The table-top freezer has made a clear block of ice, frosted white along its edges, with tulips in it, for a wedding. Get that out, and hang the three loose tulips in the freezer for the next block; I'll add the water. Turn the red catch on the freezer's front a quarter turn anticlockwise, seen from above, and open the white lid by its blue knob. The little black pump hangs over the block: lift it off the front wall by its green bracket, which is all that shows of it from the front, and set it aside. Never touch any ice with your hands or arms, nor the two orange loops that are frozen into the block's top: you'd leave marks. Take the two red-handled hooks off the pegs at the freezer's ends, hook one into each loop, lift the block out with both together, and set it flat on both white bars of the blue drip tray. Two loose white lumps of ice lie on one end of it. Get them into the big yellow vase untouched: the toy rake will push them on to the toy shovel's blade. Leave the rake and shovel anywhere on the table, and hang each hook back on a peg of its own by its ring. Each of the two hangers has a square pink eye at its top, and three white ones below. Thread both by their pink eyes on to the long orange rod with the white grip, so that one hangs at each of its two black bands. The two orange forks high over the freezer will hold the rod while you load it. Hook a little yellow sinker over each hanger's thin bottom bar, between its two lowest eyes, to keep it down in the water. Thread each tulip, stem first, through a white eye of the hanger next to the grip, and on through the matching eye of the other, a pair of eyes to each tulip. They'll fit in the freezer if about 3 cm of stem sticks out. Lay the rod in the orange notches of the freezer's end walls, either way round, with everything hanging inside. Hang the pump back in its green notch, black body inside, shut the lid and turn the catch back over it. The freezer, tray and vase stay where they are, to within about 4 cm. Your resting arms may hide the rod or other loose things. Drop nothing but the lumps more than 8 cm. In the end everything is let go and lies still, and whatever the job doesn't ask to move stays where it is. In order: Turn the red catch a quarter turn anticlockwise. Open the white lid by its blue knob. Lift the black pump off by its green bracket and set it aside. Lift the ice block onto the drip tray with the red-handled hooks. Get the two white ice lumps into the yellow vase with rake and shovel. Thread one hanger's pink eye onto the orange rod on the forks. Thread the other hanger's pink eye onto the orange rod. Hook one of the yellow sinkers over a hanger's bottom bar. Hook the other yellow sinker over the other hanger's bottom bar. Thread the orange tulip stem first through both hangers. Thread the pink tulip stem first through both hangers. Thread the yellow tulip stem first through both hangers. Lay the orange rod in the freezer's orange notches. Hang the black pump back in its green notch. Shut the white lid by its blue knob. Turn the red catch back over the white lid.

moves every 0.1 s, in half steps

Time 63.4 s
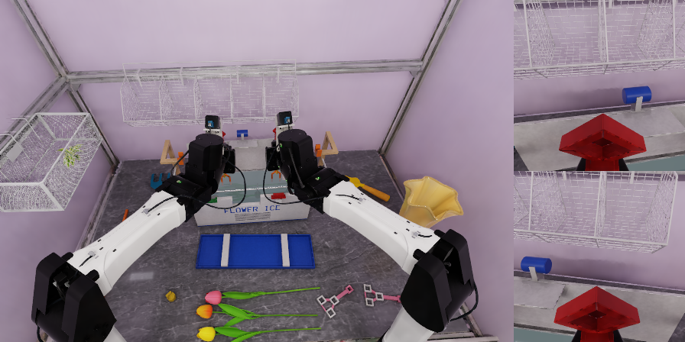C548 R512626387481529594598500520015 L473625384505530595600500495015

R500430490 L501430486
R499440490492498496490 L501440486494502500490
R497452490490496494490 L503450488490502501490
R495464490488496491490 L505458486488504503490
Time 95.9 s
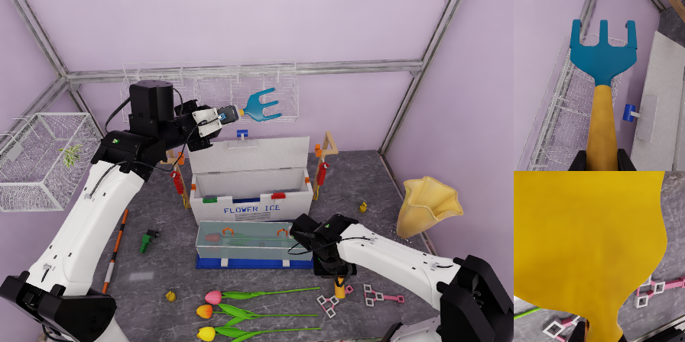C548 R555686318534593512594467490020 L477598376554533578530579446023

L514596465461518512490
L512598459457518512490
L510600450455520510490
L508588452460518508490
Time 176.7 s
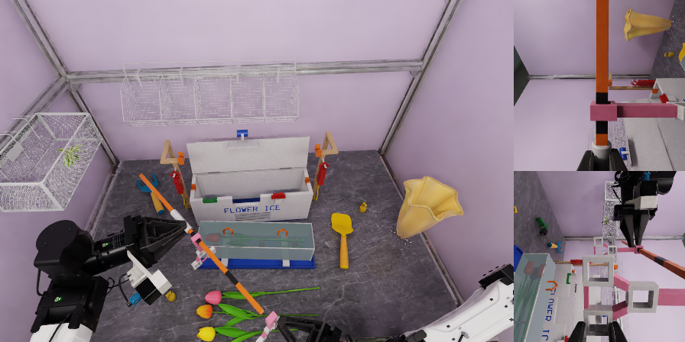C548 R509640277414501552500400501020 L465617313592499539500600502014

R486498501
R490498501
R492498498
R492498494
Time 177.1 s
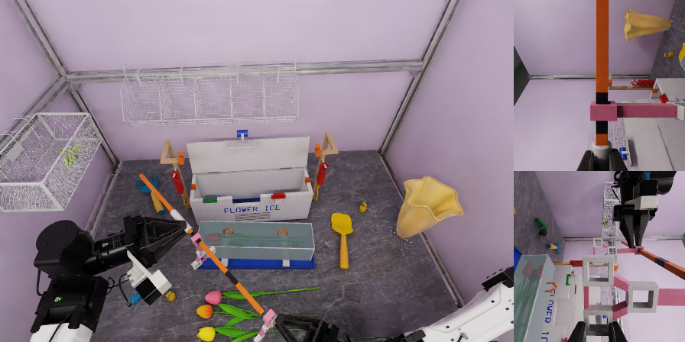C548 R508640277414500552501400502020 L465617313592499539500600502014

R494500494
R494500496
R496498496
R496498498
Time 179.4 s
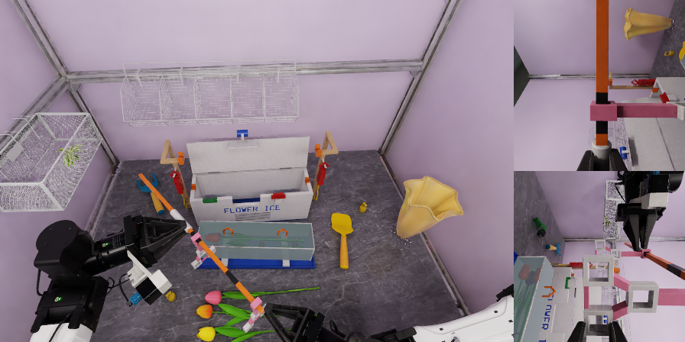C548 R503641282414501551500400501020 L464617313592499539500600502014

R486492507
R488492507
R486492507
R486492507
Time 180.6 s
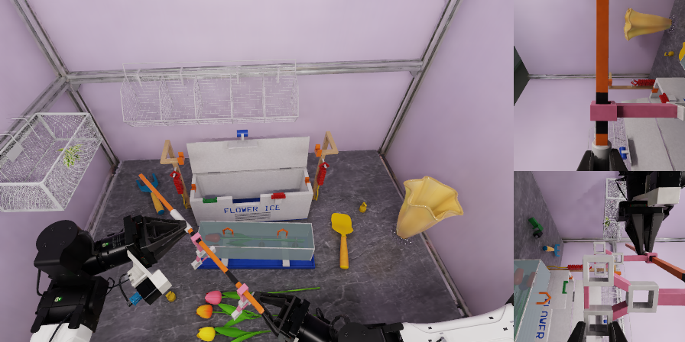C548 R498641288414501551500400501020 L464617313592499539500600502014

R486498509
R486500507
R486498507
R486498509
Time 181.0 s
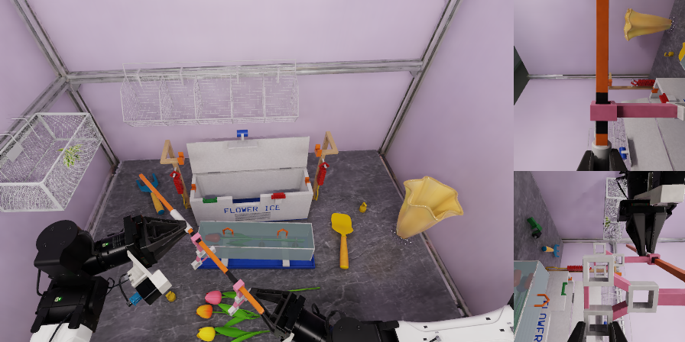C548 R496641289414501551500400501020 L464617313592499539500600502014

R486500509
R486498507
R486498507
R486498507
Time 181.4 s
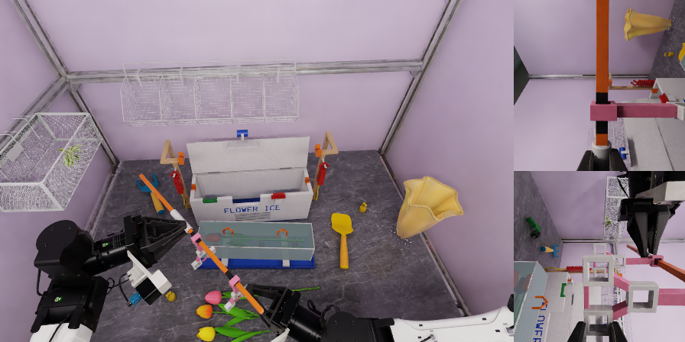C548 R494641291414501551500400501020 L465617313592499539500600502014

R488500507
R488500507
R492500504
R494500502
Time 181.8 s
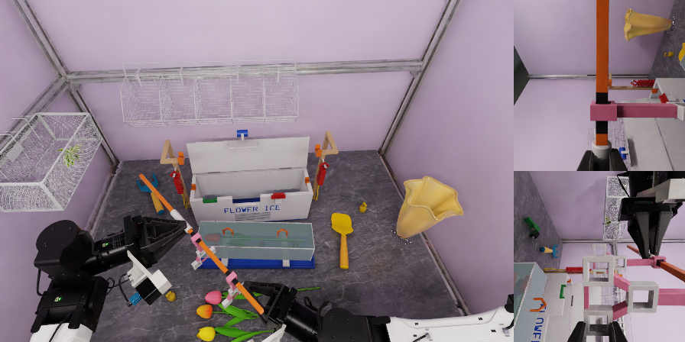C548 R493641292414501551500400501020 L465617313592499539500600502014

hold
hold
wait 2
R496500500500498498517
R498500500500498498517
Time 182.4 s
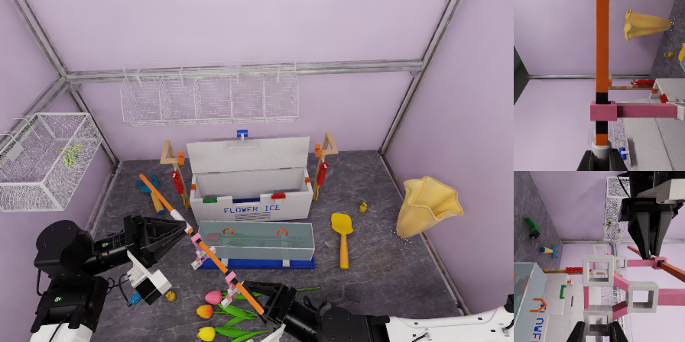C548 R492641292414501550500400502028 L465617313592499539500600502014

R498500498500498500514
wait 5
R504500500
R506500498
R523500489
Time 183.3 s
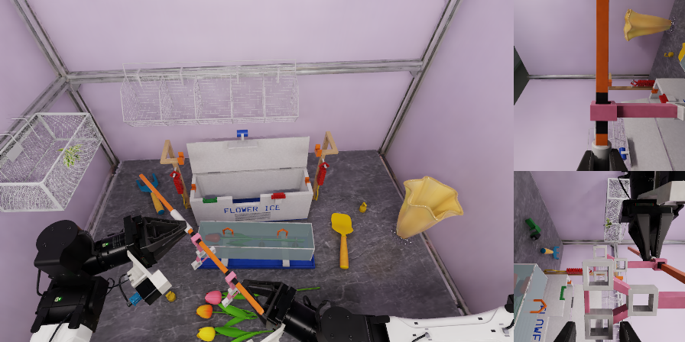C548 R492640292413501550499400502035 L465617313592499539500600502014

R539500478
R558514463
R570538455
R562556467500506490500
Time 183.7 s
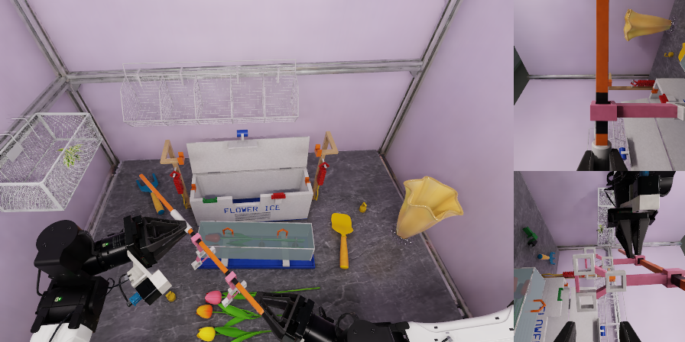C548 R500638285411497546505400502035 L465617313592499539500600502014

R557558489494514492500
R556552507490522496500
R546538536482530503500 L502496508500496500490
R539522564476536509500 L503494516500494500490
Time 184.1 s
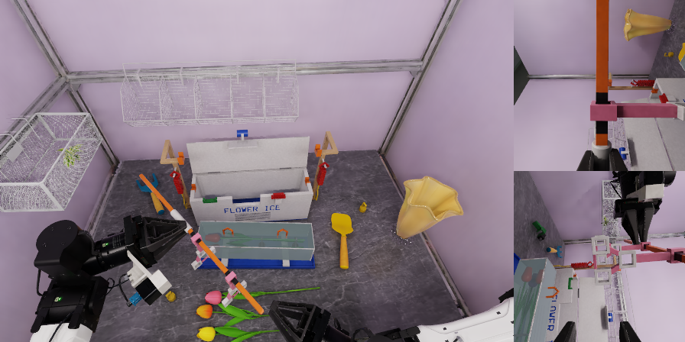C548 R506642283413498550505400505035 L465617313592499539500600502014

R530510578473538513500 L508488544500484498490
R528506577473538515500 L512482573500474498490
R521500557477528515500 L512476577502470498490
R521492553477526519500 L510466587506462500490
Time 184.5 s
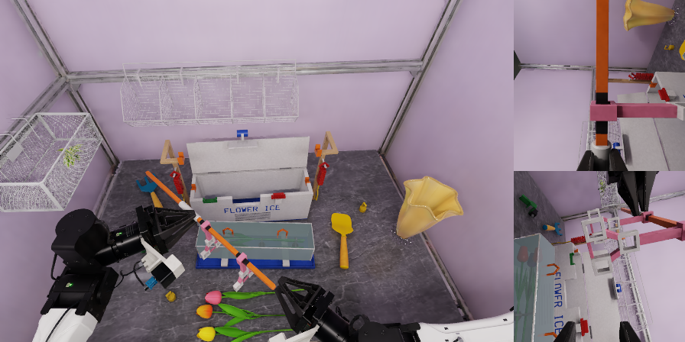C548 R510642295425499566515403517035 L468619322589501546501600496014

R525486555477526523500 L512458591510458500490
R523488551481524521500 L510456581512462501490
R525488553481526521500 L512458585514458501490
R527490555479528523500 L513458591514454499490
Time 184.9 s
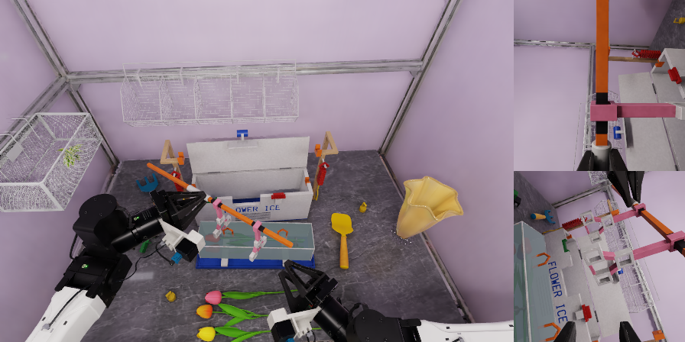C548 R513640303434499575527407523035 L472618333580503559500600494014

R526488547483524521500 L512456575516460499490
R529490554481526523500 L514450577516456499490
R533494562479528525500 L516444581518452497490
R526496549483524521500 L511442565520460497490
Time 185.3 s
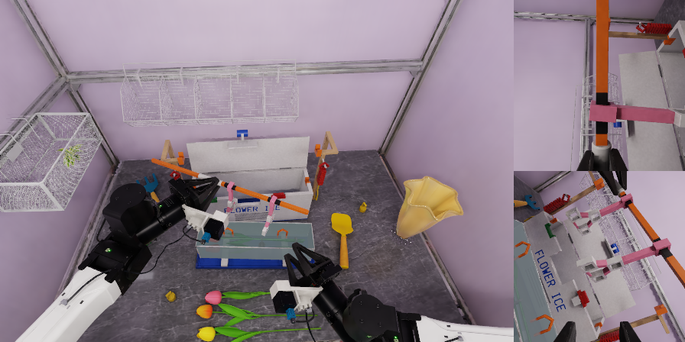C548 R518639313446499584541413526035 L478618344569506572499600493014

R525500551481522523500 L515446561518458495490
R527502555481524525500 L517444561518454495490
R536504576477532529500 L529438562520448495490
R536508578474532531500 L537438558520446493490
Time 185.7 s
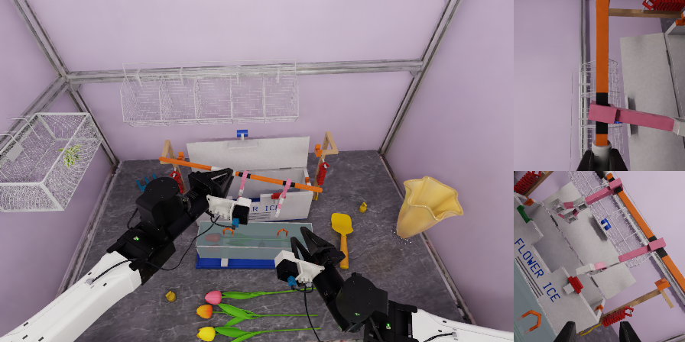C548 R523639323460502591555420526035 L485619351556509583497600492014

R534518578474530531500 L528442549520446493490
R534524576474528531500 L518442547520448491490
R523520551481518523500 L498440536521458489490
R526518549483518525500 L490438538521466487490
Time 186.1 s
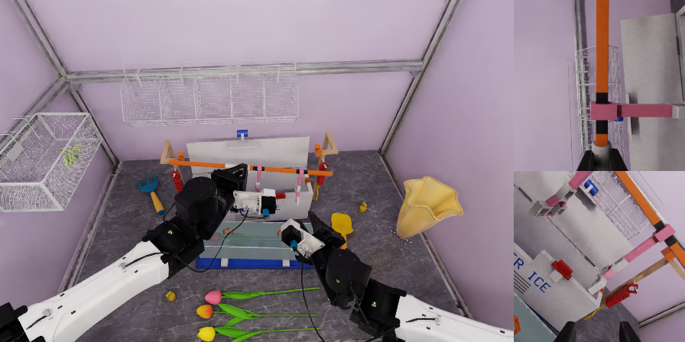C548 R528643335474510596567430525035 L491621357539509592495600492014

R531518554483522527500 L492438538521472487490
R528518547485520521500 L496436532521480487490
R534522548485522523500 L500440538519488487490
R538524550485522525500 L498442544519492487490
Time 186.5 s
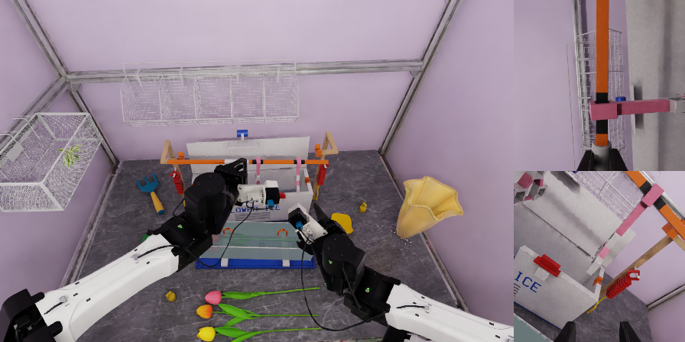C548 R533646344485515598577440521035 L491620362531508595495600493014

R534520544487520523500 L498440540519496487490
R540524546487522523500 L496444542519496487490
R544528548487522525500 L492444542519498489490
R538524542489520521500 L496442536519500487490
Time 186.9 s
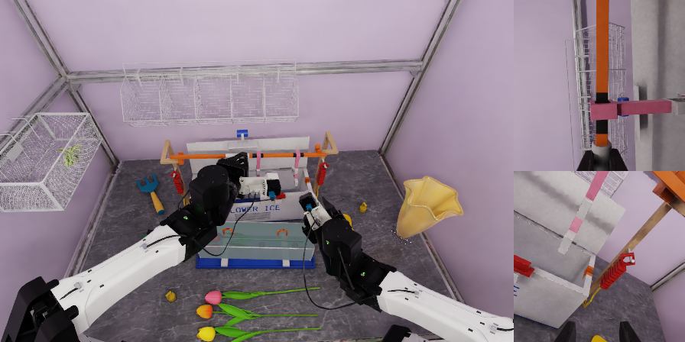C548 R540650352496521598585450514035 L491621367529508595495600493014

R544532542487522523500 L499444526519502489490
R544536540487522525500 L495446520519498487490
R540532538487520521500 L493446518517496489490
R546540536487522521500 L493454516517496489490
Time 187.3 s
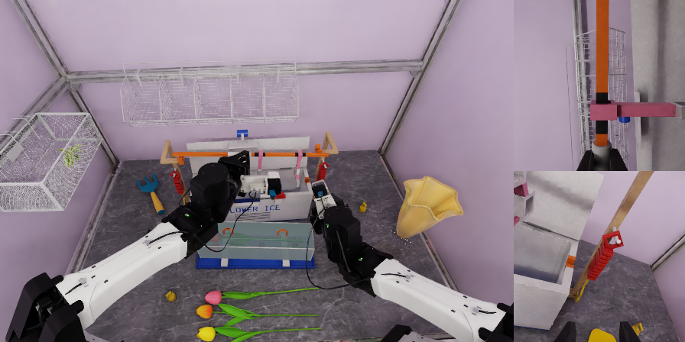C548 R548655359505527596591460506035 L492621368531508595495600493014

R548546536485522523500 L491462516517496489490
R544544532487520521500 L489468513517496489490
R549550530485524521500 L489472513517496489490
R549554528487524523500 L487478513517494489490
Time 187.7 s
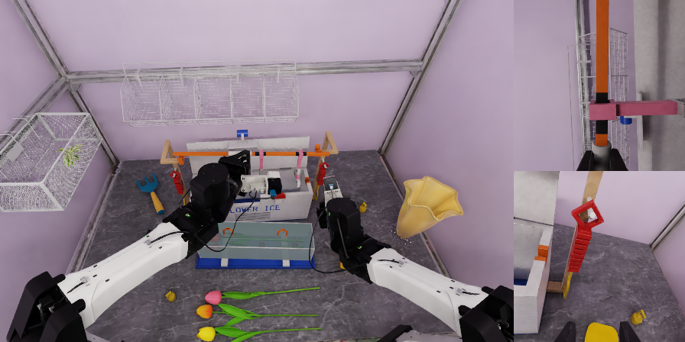C548 R556662364514535593595469497035 L492621368532506595496600495014

R547550526487522521500 L487480513514494491490
R553556523485524521500 L489478513512494491490
R553558521487524523500 L489478513512494491490
R549554518487522521500 L487478513512494493490
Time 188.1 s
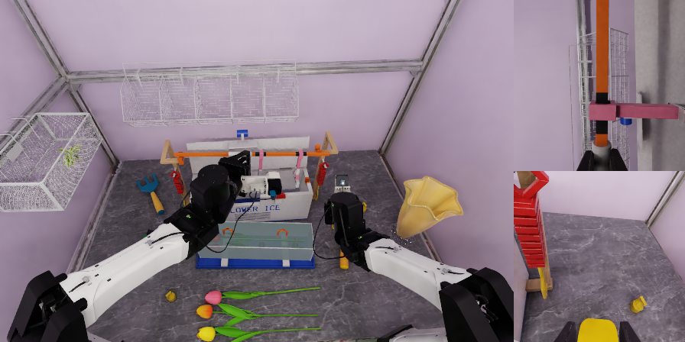C548 R565670369522543588597479486035 L492621368532505595497600496014

R551562513487524521500 L487478513512494493490
R553562513487526521500 L487476513512494493490
R550554510489524519500 L487478511510494493490
R554558507487526521500 L486478509510494493490
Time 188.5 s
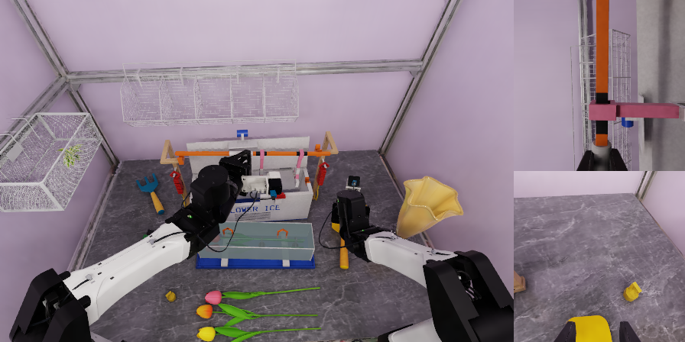C548 R573679371529551581596487474035 L493621369533503594497600497014

R556560503487528523500 L486478507508494492490
R550556500489524519500 L486478505506494492490
R548558496489524517500 L486478505506494494490
R540554494489520515500 L488480503504494494490
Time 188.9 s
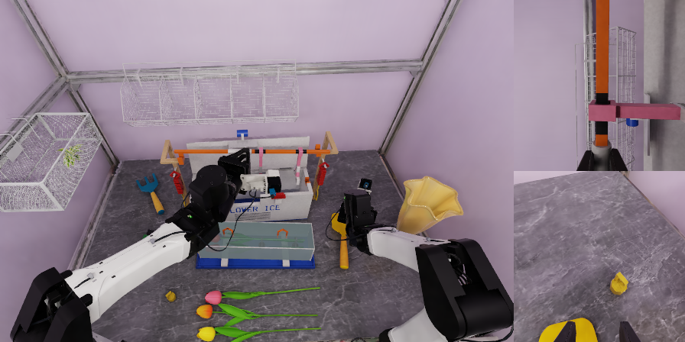C548 R582687372534558574592495462035 L492619370531500595499600500014

R538548496491520516500 L492488502502496496490
R532540498491516514500 L498494500
R522530497494512510500 L512500493498506502490
R516526501494508506500 L525504489496512504490
